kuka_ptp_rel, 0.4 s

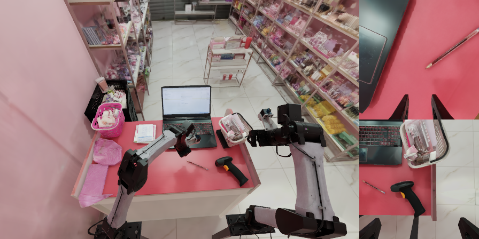R joints -12 76 98 -84 -7 -11, 274 -347 326, 48 2 -87, 1 -100 -2, 95. L joints -42 129 114 -64 5 23, 352 -24 97, 9 -19 -98, -91 -41 -1, 30. Camera -81 24 901, 65 -4 -76, -6 -100 -1

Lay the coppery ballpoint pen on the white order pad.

L: PTP_REL {A1 -0.62, A2 2.22, A3 3.97, A4 -2.69, A5 1.60, A6 5.36}
L: GRIP(30.7)
